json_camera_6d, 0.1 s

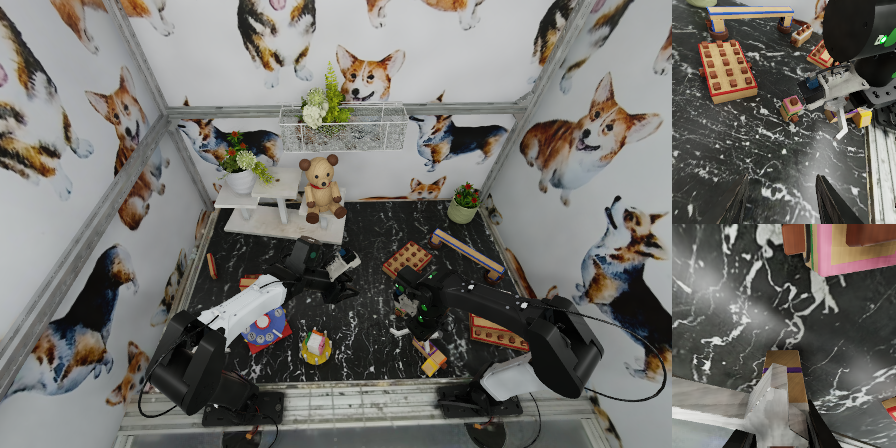R 245 313 812, 7 73 68, 81 -44 39, 31. L 45 172 795, 83 25 50, 29 57 -77, 48. Camera 884, 0 -65 -76
{"right": {"position": [0.245, 0.313, 0.812], "rotation": [-0.586, -0.517, 0.624, 0.807, -0.442, 0.391], "gripper": 0.031}, "left": {"position": [0.045, 0.172, 0.795], "rotation": [0.481, -0.783, -0.394, 0.293, 0.567, -0.769], "gripper": 0.048}}

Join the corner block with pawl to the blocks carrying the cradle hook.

{"right": {"position": [0.236, 0.300, 0.827], "rotation": [-0.560, -0.599, 0.572, 0.827, -0.442, 0.348], "gripper": 0.000}, "left": {"position": [0.050, 0.178, 0.784], "rotation": [0.475, -0.785, -0.398, 0.247, 0.553, -0.796], "gripper": 0.048}}
